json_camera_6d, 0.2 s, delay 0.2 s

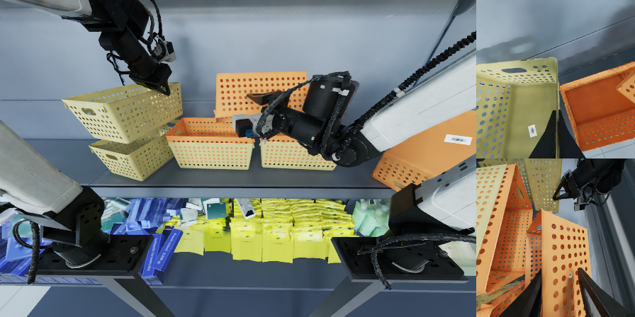R 34 -139 414, -67 -49 56, 2 -76 -65, 49. L -235 -219 512, 13 25 96, 94 29 -20, 2. Camera 351, -1 -83 -56
{"right": {"position": [0.034, -0.139, 0.414], "rotation": [-0.742, 0.425, -0.518, 0.016, -0.762, -0.647], "gripper": 0.049}, "left": {"position": [-0.235, -0.219, 0.512], "rotation": [0.328, -0.923, 0.199, 0.936, 0.288, -0.204], "gripper": 0.002}}

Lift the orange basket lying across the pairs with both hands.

{"right": {"position": [0.036, -0.141, 0.413], "rotation": [-0.744, 0.417, -0.522, 0.026, -0.762, -0.647], "gripper": 0.049}, "left": {"position": [-0.244, -0.216, 0.520], "rotation": [0.354, -0.908, 0.223, 0.929, 0.314, -0.196], "gripper": 0.000}}
